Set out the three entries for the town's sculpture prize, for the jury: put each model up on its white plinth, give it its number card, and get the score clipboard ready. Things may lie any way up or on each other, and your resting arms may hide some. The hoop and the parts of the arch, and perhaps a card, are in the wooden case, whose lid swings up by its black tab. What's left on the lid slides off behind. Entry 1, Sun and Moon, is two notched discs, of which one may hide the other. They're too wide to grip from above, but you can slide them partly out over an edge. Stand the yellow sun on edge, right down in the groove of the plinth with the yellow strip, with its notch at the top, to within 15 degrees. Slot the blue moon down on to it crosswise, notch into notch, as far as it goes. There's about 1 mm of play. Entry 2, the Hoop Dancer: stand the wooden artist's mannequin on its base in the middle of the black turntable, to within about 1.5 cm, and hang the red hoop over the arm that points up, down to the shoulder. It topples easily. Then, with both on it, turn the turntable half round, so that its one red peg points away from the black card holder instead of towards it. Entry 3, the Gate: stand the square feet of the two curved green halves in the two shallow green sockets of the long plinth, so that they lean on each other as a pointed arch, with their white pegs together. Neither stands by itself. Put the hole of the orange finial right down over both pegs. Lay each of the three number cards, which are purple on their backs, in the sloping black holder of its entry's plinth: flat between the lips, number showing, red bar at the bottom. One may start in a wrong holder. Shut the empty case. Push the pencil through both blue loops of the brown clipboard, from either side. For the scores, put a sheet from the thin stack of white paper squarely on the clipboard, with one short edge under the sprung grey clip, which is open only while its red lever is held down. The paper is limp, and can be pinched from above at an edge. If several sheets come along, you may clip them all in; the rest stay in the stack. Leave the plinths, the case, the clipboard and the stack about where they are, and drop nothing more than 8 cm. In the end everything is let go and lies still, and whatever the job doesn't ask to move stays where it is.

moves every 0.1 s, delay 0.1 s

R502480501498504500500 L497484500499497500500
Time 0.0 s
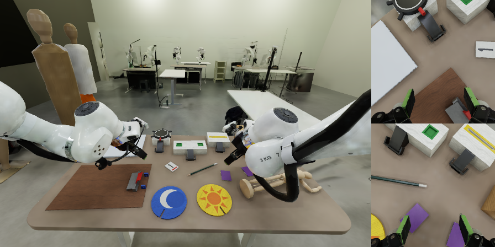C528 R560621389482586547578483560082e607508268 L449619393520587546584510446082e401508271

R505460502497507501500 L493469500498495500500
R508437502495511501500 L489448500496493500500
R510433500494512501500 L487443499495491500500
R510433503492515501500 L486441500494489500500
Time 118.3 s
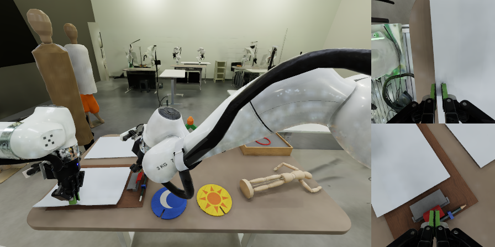C528 R454621371456587524546499589000e572522299 L403632339501598479495521598009e399512246

L500507500
L500507500
L500506500
L500505502
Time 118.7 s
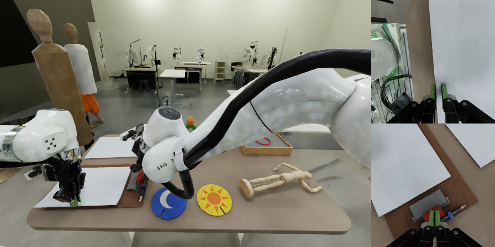C528 R454621371456587524546499589000e572522299 L403634339501598479495521598009e399512248

L499504505
L499503505
L500502506
L500501506
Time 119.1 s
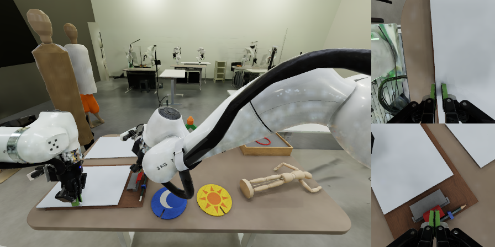C528 R454621371456587524546499589000e572522299 L402636341501598479495521598009e399511251

L500501505
L500501502
hold
hold
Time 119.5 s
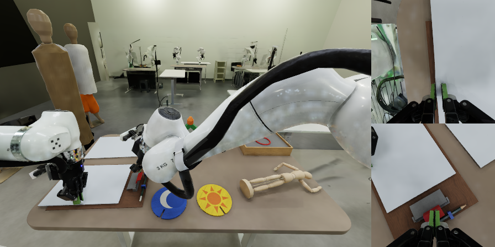C528 R454621371456587524546499589000e572522300 L402636342501598479495521598009e399510253

hold
R499510500
R498519499
R500521500
R503514501
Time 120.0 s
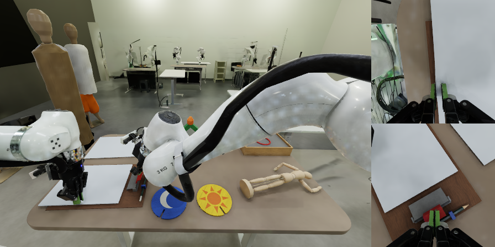C528 R454628370456587523546499589000e571523300 L402636342501598479495521598009e399510253

R507507501 L507500500
R508509500 L514500500
R505507501 L519500501
R502504500 L518500501
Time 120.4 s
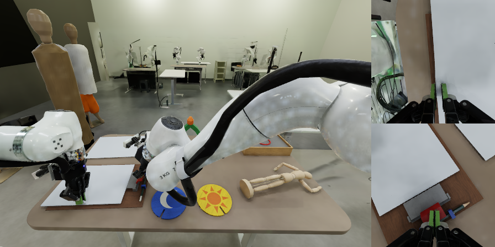C528 R456629371456587524546499589000e571523301 L406636342501598479496521598009e399510253

R500502500 L514501502
R501503500 L512501502
R498499500 L507501502
R494495500 L503500501
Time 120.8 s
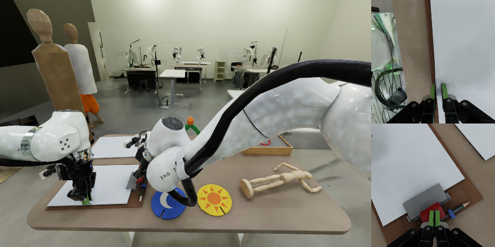C528 R456629371456586524546499589000e571523301 L411636342501598479496521598009e399510254

R492493500
R492494500
R495497501
R498500501
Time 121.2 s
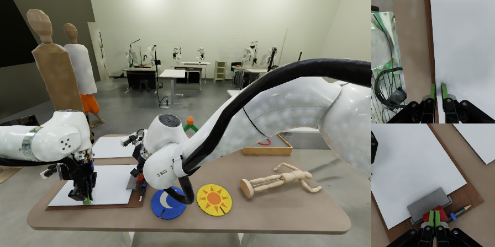C528 R453627371456587523546499589000e570524301 L412636342501598479496521598009e399510254

hold
hold
hold
hold
hold
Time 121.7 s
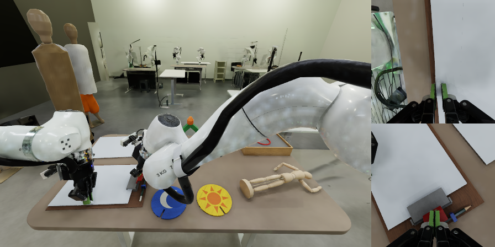C528 R453627371456587523546499589000e570524301 L412636342501598479496521598009e399510254

hold
hold
hold
R501484500499501500500 L500500500500501500514
R502468500 L500500500500501500513
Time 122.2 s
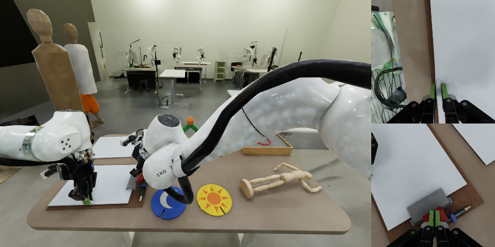C528 R453627371456587524546499589000e571523300 L412636342501598479496521598009e399510254

R526465498494509498500 L499500500500500500513
R547476496488516496500 L499501500500500500506
R565492497486520494540 L499487500
R567496497485522494540 L500474500
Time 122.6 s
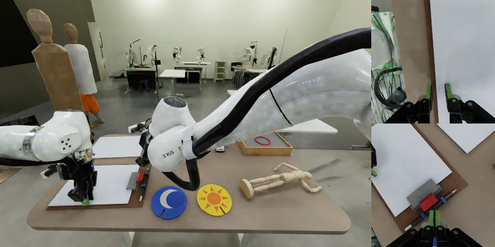C528 R465616371463591521561506579001e579517294 L412636343501598479496521598022e399510253

R569504496486524494540 L499462508500506499500
R568508496487524494540 L497462515500511498500
R567516496489524493540 L496462532500519496500
R565519496489523493533 L496460541500526494500
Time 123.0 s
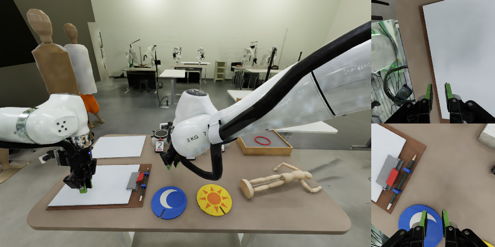C528 R494618371478597513585513550031e589512288 L411622348501598480509519598022e399511251

R564525497491523492525 L495457547500528494500
R562528497491523492517 L494458544500529495500
R555529497494520492509 L494457540501530495500
R549528498495518493500 L493457536502531494500
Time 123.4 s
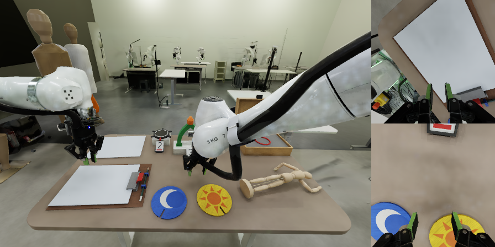C528 R520629370492600505598507517060e594511286 L409605367501598482550515585022e398508263

R536521498497513494500 L491458533503531494500
R526516498497509496500 L491460531503531495500
R511507499498505498500 L491459528504532496500
R504503498 L490458526506531497500
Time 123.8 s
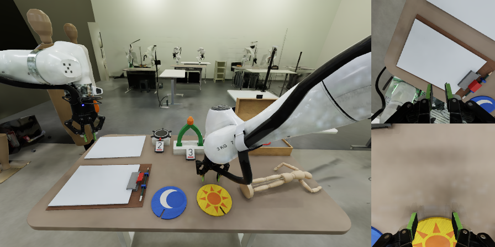C528 R534637370500600501600500499060e595511287 L406588381501599487584506553022e397508270

L486457519509530498500
L485457513511530499500
L484467493514523500500
L482477476516517500500
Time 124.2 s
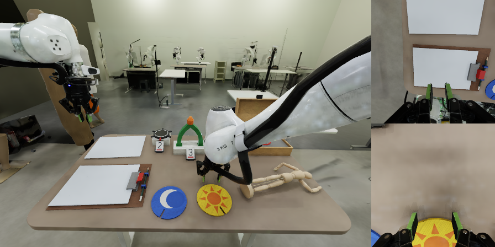C528 R534637370500600500600500498060e595511288 L400571389500600501599500513022e395508268

L487493467513510500500
L491500472510504500500
L497504489504501501500
L500502498
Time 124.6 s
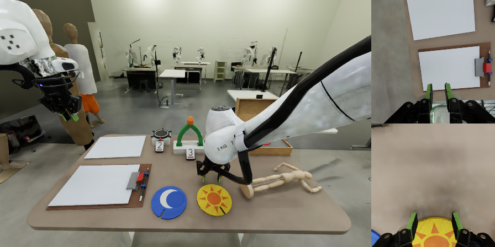C528 R534637370500600500600500498060e595511288 L396567379501598517600499500022e389512248

hold
hold
hold
hold
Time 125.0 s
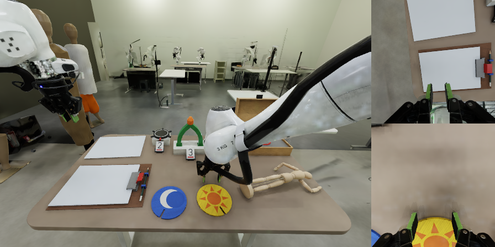C528 R534637370500600500600500498060e595511288 L396567379500598518600500500022e389513247

R500503501501499500500
R500506502
R500505502
R499505502
R499504502
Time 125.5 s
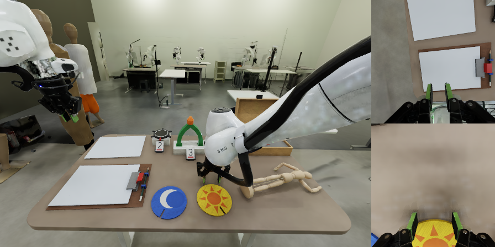C528 R534638370500600501600500499060e594511288 L396567378500598518600500500022e389513247

R499505502
R499506502
R499506501
R499506501
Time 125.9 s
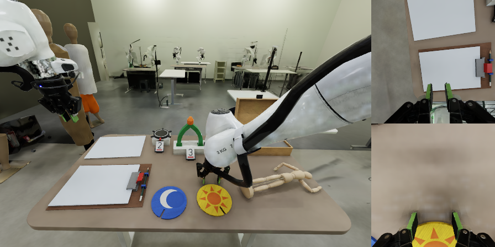C528 R534640370500600501600500499060e594511289 L396567378500598518600500500022e389513247

R500506501
R500507501
R500500500
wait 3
R500500499
hold
R500500496
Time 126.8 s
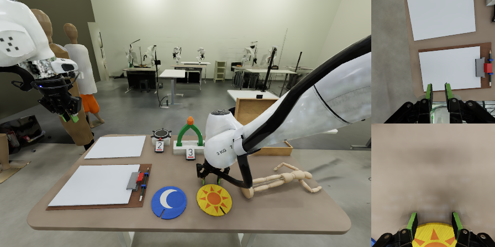C528 R534641370500600501600500499060e594511289 L396567378500598518600500500022e389513247

R500500494
R500500492
R499500492
R499500492
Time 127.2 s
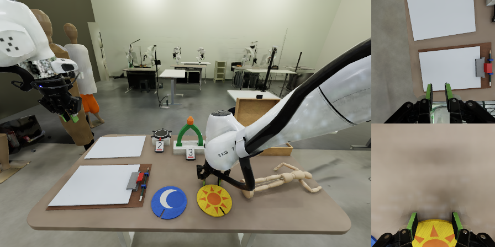C528 R534640367501600501600499499060e595511287 L396567378500598518600500500022e389513247

R499500492
R500500492
R500500493
R500501495
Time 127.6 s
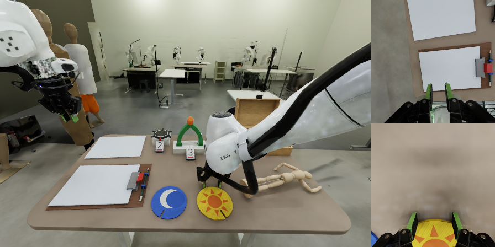C528 R534640364501600501600499499060e596510286 L396567378500598518600500500022e389513247

R499501494
R499500493
R499500492
R500500492
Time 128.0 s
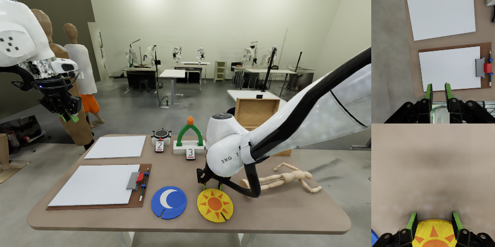C528 R534640362501600501600499499060e596510284 L396567378500598518600500500022e389513247

R500501492
R500500492
R499500492
R499500492
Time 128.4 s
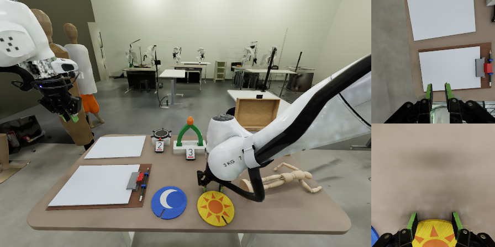C528 R534640359501600501600499499060e597510283 L396567378500598518600500500022e389513247

R499501492
R499500492
R499500494
R499500494
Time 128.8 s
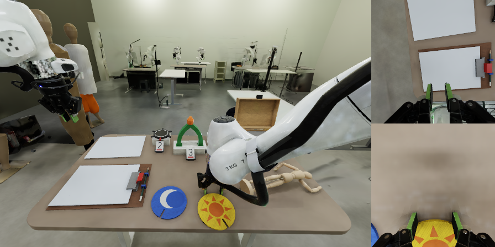C528 R534640356501600501600499499060e598509281 L396567378500598518600500500022e389513247

R499501493
R499500492
R499500491
R499500491
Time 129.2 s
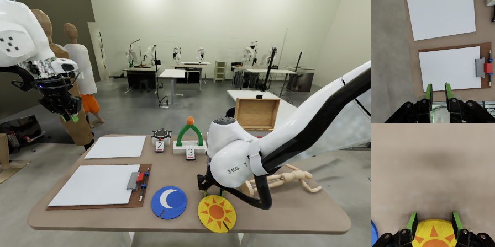C528 R534640354501600501600499499060e599509279 L396567378500598518600500500022e389513247

R499501491
R499500492
R499500492
R499500492
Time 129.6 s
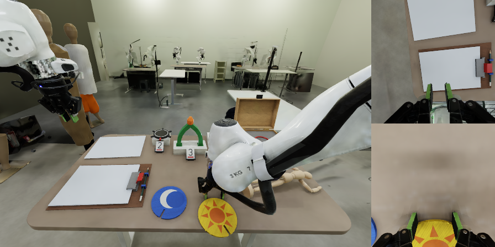C528 R534640351501600501600499499060e600509278 L396567378500598518600500500022e389513247

R499500492
R499500492
R499500492
R499500491
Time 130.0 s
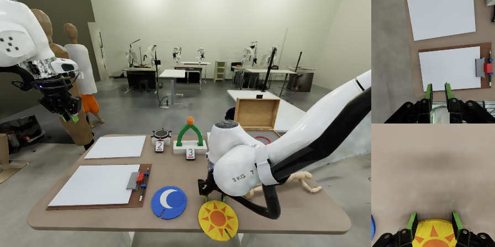C528 R534640348501600501600499499060e601508276 L396567378500598518600500500022e389513247

R499501491
R499500492
R498500494
R499500496
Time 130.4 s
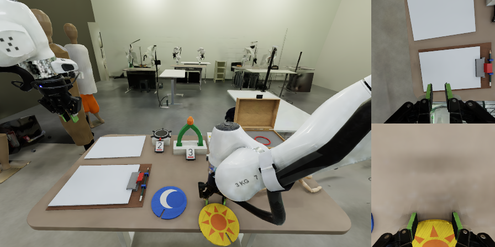C528 R534640345501600501600499499060e602508274 L396567378500598518600500500022e389513247

R499500498
hold
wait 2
R497487502
R496475505501499500500
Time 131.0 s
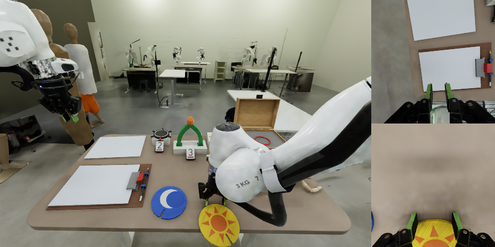C528 R534640345501600501600499499060e602508273 L396567378500598518600500500022e389513247

R483464508508498499470
R472465509515497498470
R463466505522494495472
R463465504524491494481
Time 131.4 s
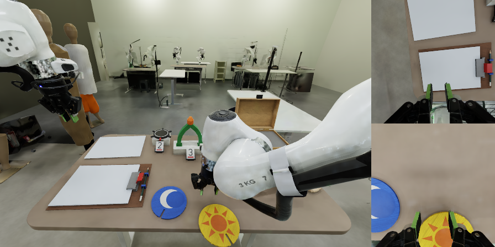C528 R525626348501599516600498503044e605508267 L396567378500598518600500500022e389513247

R472468496525486492490
R481475487523482489500
R493484480519479486500
R498487477516478484500
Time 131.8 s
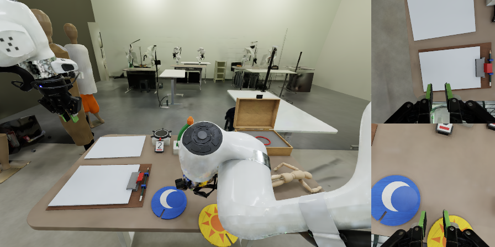C528 R513613343505585552594478527030e606509259 L396567378500598518600500500022e389513247

R505493475512477482500
R507496473509476481500
R512501471506477480500
R514503470505477479500
